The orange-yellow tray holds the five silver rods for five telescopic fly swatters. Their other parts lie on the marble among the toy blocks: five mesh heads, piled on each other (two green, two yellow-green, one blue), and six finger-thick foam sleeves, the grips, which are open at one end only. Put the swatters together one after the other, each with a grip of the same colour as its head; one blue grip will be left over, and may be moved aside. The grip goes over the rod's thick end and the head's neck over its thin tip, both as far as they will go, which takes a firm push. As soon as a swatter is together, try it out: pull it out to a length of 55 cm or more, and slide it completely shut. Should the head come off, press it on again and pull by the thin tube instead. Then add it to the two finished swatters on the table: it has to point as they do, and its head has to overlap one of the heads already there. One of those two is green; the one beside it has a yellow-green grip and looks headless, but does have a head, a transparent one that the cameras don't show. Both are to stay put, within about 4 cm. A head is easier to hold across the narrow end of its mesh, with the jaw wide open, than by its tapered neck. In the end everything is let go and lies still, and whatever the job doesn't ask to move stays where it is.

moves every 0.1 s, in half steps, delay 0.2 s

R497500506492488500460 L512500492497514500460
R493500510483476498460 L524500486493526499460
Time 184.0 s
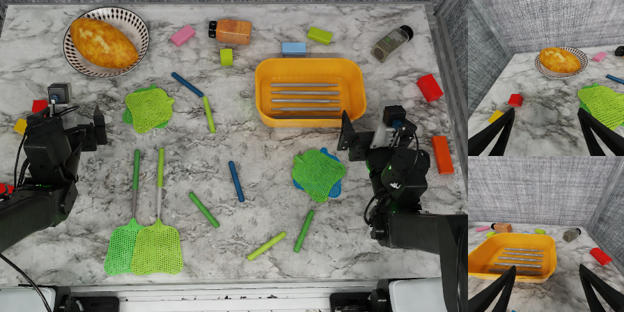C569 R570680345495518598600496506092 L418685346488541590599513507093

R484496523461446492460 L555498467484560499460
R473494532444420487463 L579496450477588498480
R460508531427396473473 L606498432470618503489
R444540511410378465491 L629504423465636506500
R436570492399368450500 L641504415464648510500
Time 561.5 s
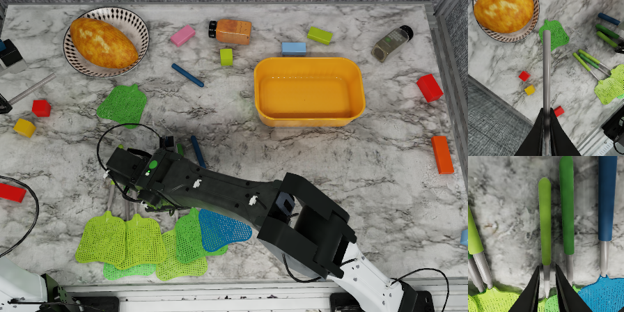C569 R472711306499599515599499512022 L395665336527594519564497423008

hold
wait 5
R501502499499500499478
R500502497499500499478
R504502498497500497492
R506502500497500497492
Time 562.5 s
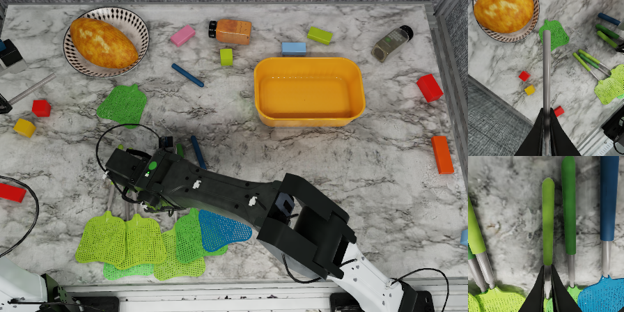C569 R471711306498599516599500512009 L395665336527594519564497423008

R507502498497500497492
R504502498
R504502498
R504502498
R506502497
R503498497
R503492497
R483488501499506499492
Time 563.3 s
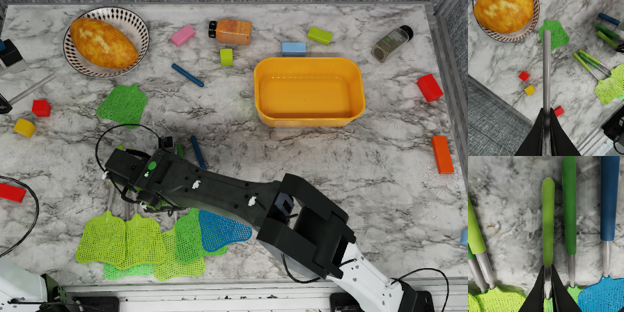C569 R471711305498599515599500512009 L395665336527594519564497423008

R466484504500510500492
R454488509500514503492
R447494510503514506492
R456498509505510507492
R468500505506506508492
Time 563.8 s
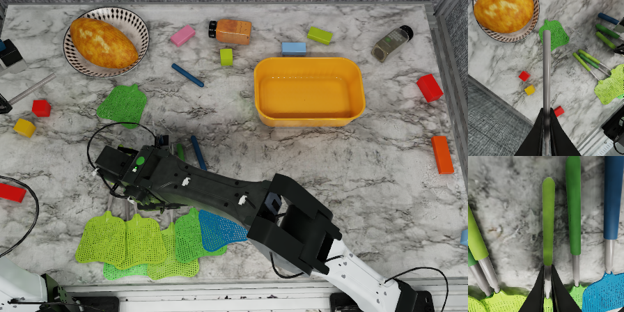C569 R468711306504599512600495507009 L395665336527594519564497423008

R475502504505502510492
R475500504506502511492
R475500504506502511492
R475500504506502511492
R476500505505502510492
R477500504506500508492
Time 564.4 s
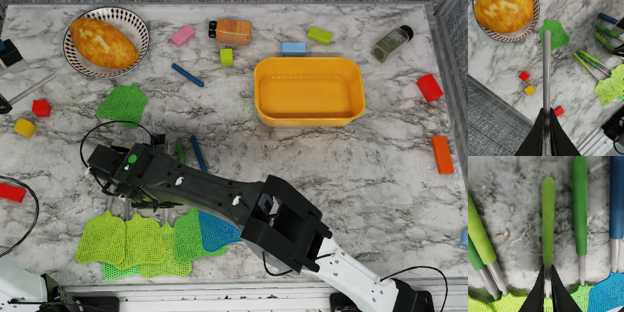C569 R467711306504599512600495505009 L395665336527594519564497423008

R480500504506500508492
R482500502505500507492
R489502503503500506492
R494500503
hold
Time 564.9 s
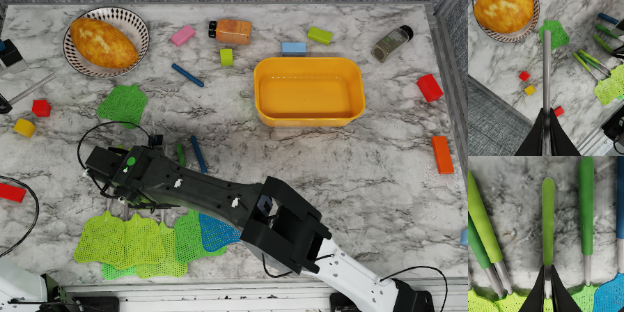C569 R464711306501599514600498504009 L395665336527594519564497423008

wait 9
R500500503500500500520
R500500503500500500520
R501500501500500500516
R506500500
R508500500
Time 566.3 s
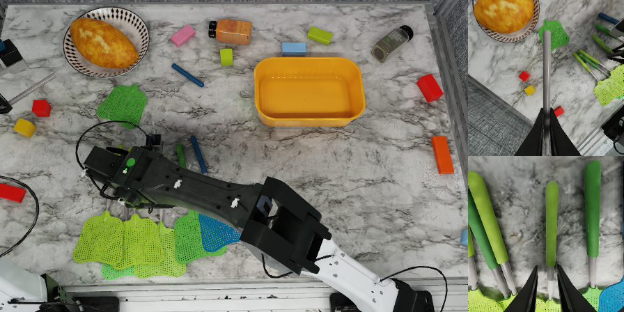C569 R463711307499599515600500504028 L395665336527594519564497423008

R507500501
R507500501
R506500500
R506500500
R506500500
R506492500
R506482500
R506460497
R506440497
R500432500
R496432504
R500450503
R500464503
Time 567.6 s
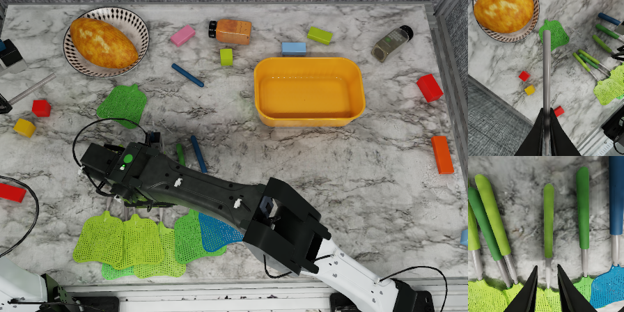C569 R463706306501599513600499504028 L395665336527594519564497423008

R500472503
R496472504
R495472506504500504500
R492472506504498504500
R493474507504500504500
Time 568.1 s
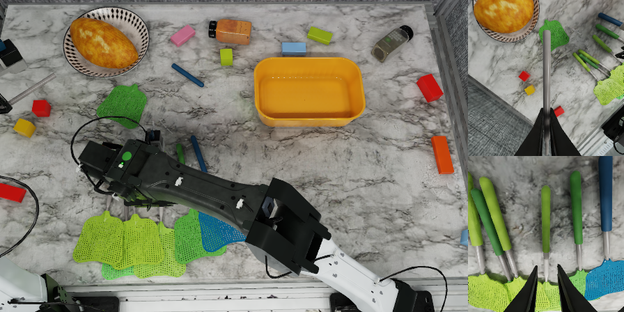C569 R464705306502599513600497504028 L395665336527594519564497423008

R495478506
R499488504
R501492501
R502494504
R499494504
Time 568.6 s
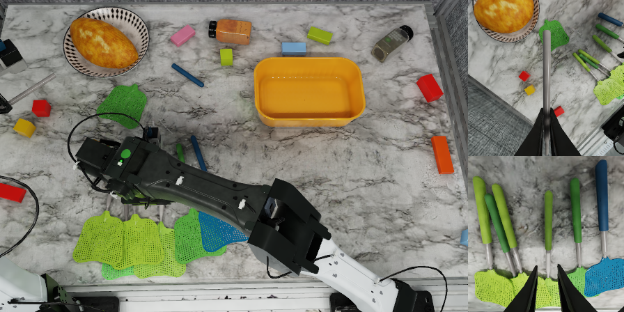C569 R463702306501599513600499504028 L395665336527594519564497423008

R500494503
R499494501
R499494501
R499494501
R499494501
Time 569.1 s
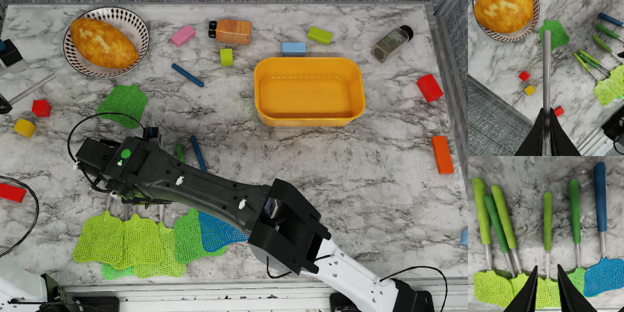C569 R464702306501599514600498504028 L395665336527594519564497423008

R499494501
R499494501
R499494501
R497494500
R497494500
R497494500
R499496501
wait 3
R510498501500496500500
R520500502500492500500
R538504506500486500500
R550508511500482503500
R554514518500478503500
R550514519500476506500
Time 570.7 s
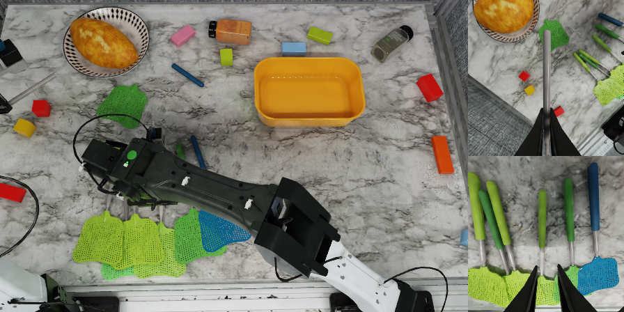C569 R469702306502599514600497509028 L395665336527594519564497423008

R533520514500478506500
R521528506499480507500
R504536501499486507500
R497542500497492506500
R493542499497496506500
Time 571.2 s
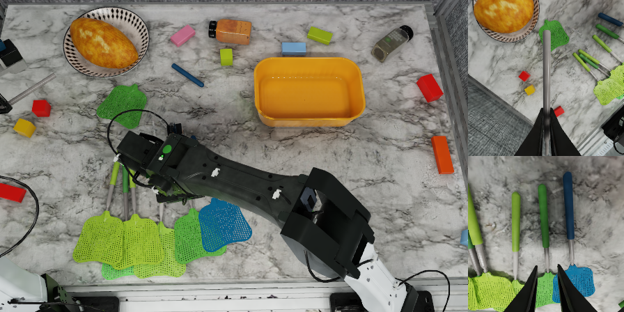C569 R479704309500599515598497520028 L395665336527594519564497423008

R493544499
R498546496
R500544494
R503540494493498499500
R504538493493498496500
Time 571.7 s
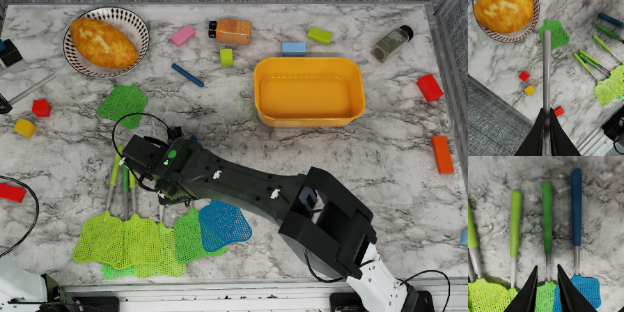C569 R477707310496598517598500521028 L395665336527594519564497423008

R507536493493498496500
R508536491493500496500
R508536491493500496500
R508536491493500496500
R508534491493500496500
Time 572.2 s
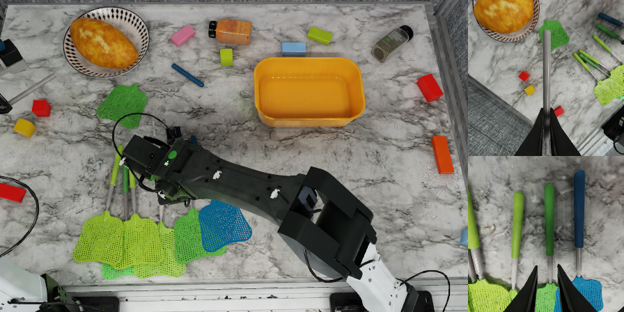C569 R477707310496598517598501522028 L395665336527594519564497423008

R505530494494500495500
R504522496
R503512497
hold
hold
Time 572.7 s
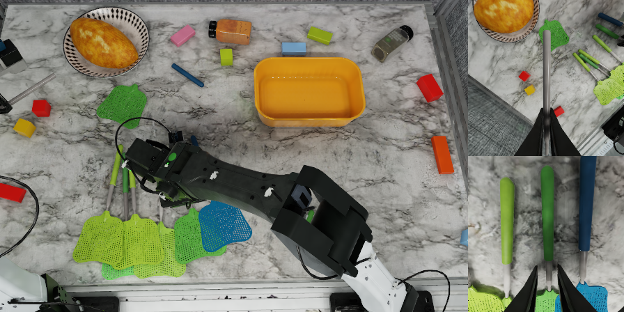C569 R478711309497599515598499521028 L395665336527594519564497423008

R501502499500500500472
R501502499500500500472
R501502499499500499490
R501502499499500499492
R501502499500500500492
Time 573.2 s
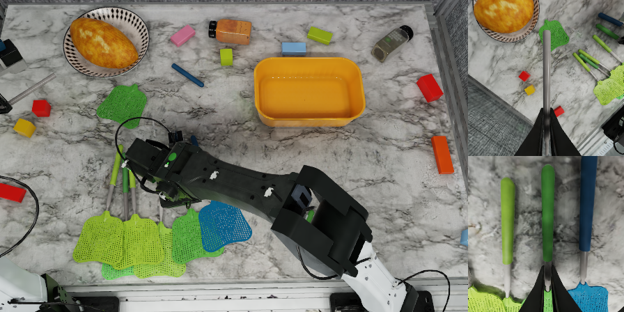C569 R478711309497599514598500521009 L395665336527594519564497423008

R501502499500500500492
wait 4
R503498500
R503492500
R499486499500504500492
R493478499500508500492
R481478496500518500492
R470480497500528500492
R469486501501526501492
R476492497501520501492
R487496496503514500492
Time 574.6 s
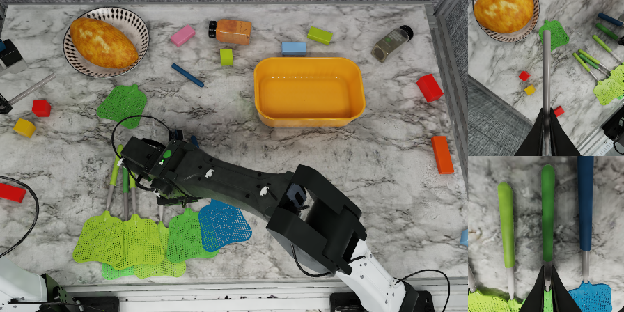C569 R475711309499599513599499513009 L395665336527594519564497423008

R490498499503510500492
R490498499503506500492
R490498499
R490498499
R490498499
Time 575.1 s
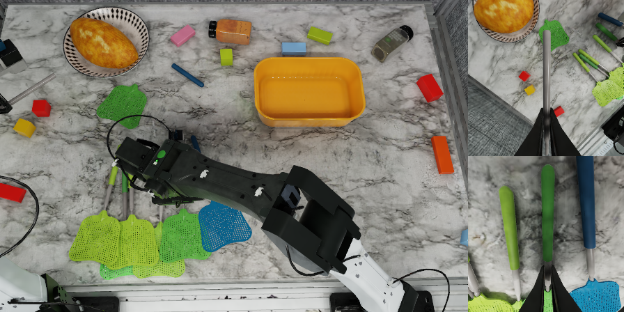C569 R475711309500599513600499508009 L395665336527594519564497423008

R490498499
R490498499
R492498500
R494498500
R496498502
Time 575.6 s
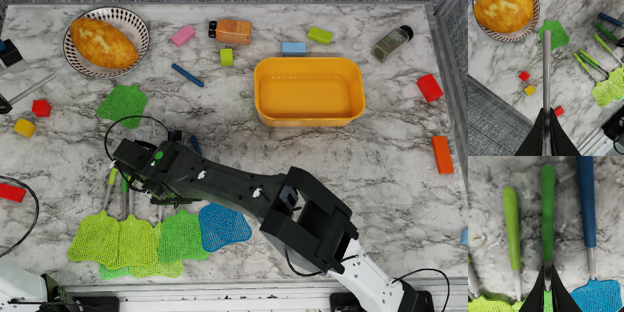C569 R474711308501599514600498507009 L395665336527594519564497423008

hold
R497498500
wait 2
R497498500501500501518
R497498500501500501518
R499498501501500501514
hold
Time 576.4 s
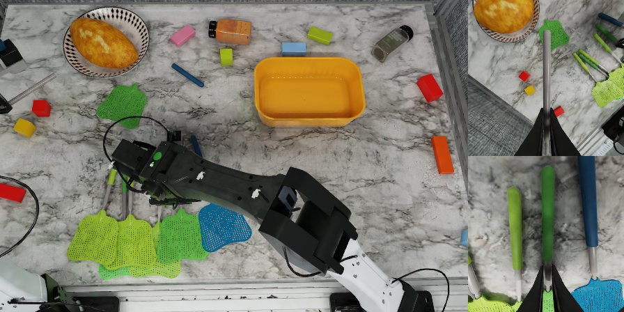C569 R474711309500599515600499507025 L395665336527594519564497423008

R506498500
R507500498
R507500498
R507500498
R507500498
R507498498
R506490500
R506482500
R506466500
R506448500
R506440500
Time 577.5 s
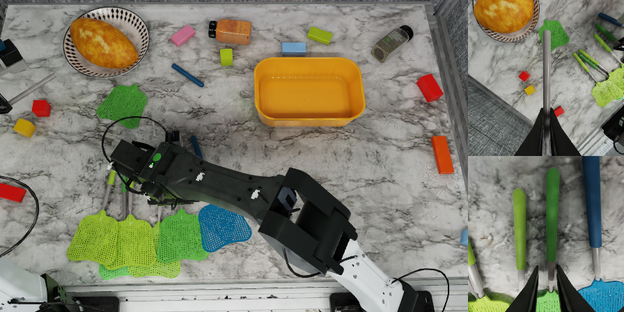C569 R473711309500599515600499507025 L395665336527594519564497423008

R496434504
R507440510503494506500
R522446512503486508500
R554448518503470508500
R575448526503458511500
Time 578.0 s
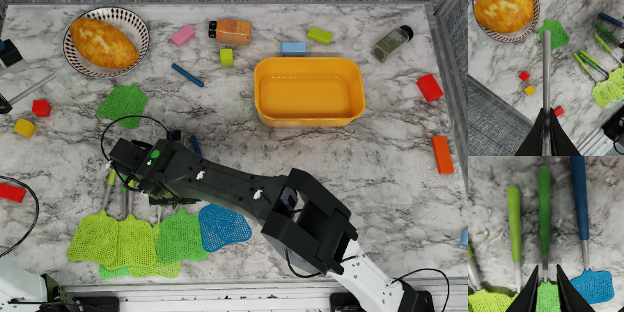C569 R477708307504599513599495509025 L395665336527594519564497423008

R562448533505458513500
R537450534508460515500
R501460523508468515500
R486468512505478513500
R479470508505486513500
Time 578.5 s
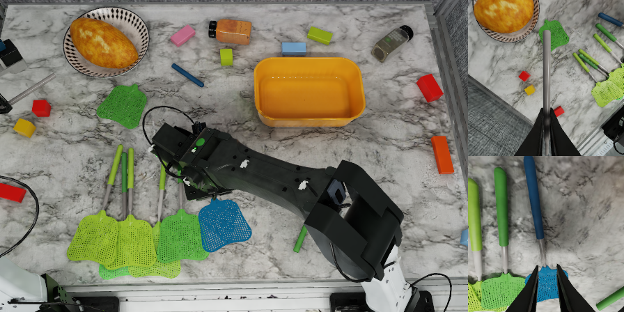C569 R493705311502599512596495526025 L395665336527594519564497423008

R481470509506490511500
R483470509505492510500
R485470508505494510500
R486472506505496510500
R488474508503498508500
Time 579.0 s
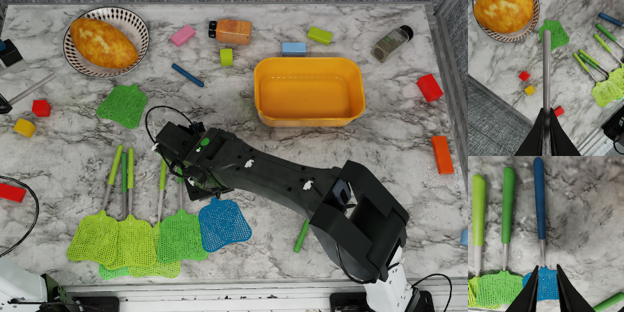C569 R492704311500599512595496531025 L395665336527594519564497423008

R492484506503500506500
R494494503
R496498502
R497498503
R497498503
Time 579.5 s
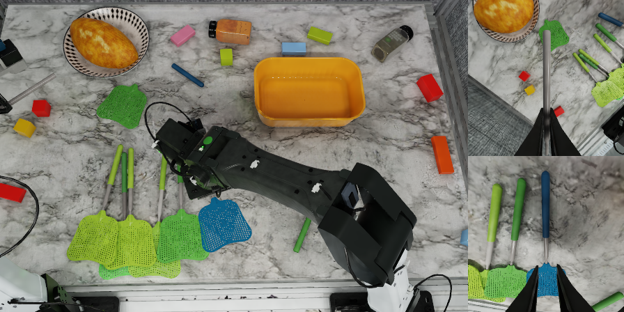C569 R491701311496599514595499533025 L395665336527594519564497423008

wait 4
R499512504
R497522509
R495538512499502499500
R493554513499504499500
R499566510497504494500
